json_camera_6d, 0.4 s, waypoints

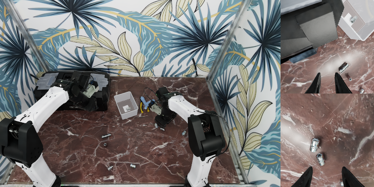R 134 164 924, 0 57 82, 73 -56 39, 53. L -248 74 868, 24 41 88, 90 24 -36, 28. Camera 880, 1 -62 -78
{"right": {"position": [0.134, 0.164, 0.924], "rotation": [-0.680, -0.601, 0.420, 0.733, -0.557, 0.390], "gripper": 0.053}, "left": {"position": [-0.248, 0.074, 0.868], "rotation": [0.359, -0.881, 0.307, 0.901, 0.242, -0.360], "gripper": 0.028}}

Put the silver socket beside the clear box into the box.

{"right": {"position": [0.130, 0.175, 0.914], "rotation": [-0.707, -0.549, 0.445, 0.707, -0.545, 0.450], "gripper": 0.052}, "left": {"position": [-0.315, 0.106, 0.851], "rotation": [0.131, -0.917, 0.376, 0.960, 0.023, -0.278], "gripper": 0.026}}
